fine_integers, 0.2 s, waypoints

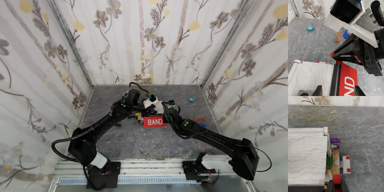R 308 -116 185, 82 7 -57, 8 -100 -1, 10. L 292 -17 252, 16 -87 -47, -98 -19 1, 41. Camera -127 63 893, 64 -2 -77, -1 -100 1
30832,-11630,18531,-27475,-1000,-14346,983,29165,-1748,25172,17299,-14244,10321,4128

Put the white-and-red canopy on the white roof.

30936,-11431,18537,-27546,-1053,-14194,0,29168,-1747,25180,17273,-14265,10331,4174
